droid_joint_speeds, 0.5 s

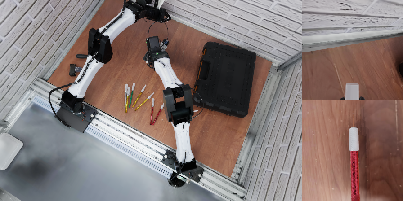R joints 42 139 113 -34 2 47, 434 89 34, 37 32 -87, -3 -94 -35, 6. L joints -9 159 152 -33 31 -17, 663 111 110, 56 -61 -55, -32 -78 54, 12. Camera 11 -130 908, 23 12 -97, 47 -88 0

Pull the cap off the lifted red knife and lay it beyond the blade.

[0.00, 0.11, -0.04, 0.15, 0.00, 0.01, 1.00, 0.00, -0.02, -0.06, 0.04, 0.01, -0.01, 1.00]
